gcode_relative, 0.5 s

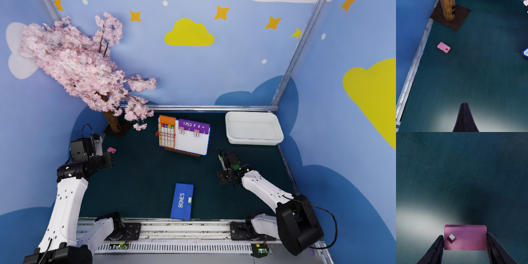R 253 -201 60, 40 13 -91, 31 -95 0, 50. L 264 362 211, 65 12 -75, 19 -98 0, 0. Camera -135 -51 894, 63 -1 -78, 0 -100 1

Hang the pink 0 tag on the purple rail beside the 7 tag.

T1 G91 G1 X-2.6 Y8.0 Z4.2 A2.1 B1.7 C0.5 S9.4
T2 G91 G1 X-2.2 Y-9.5 Z0.2 A-0.6 B-0.9 C-1.3 S0.0
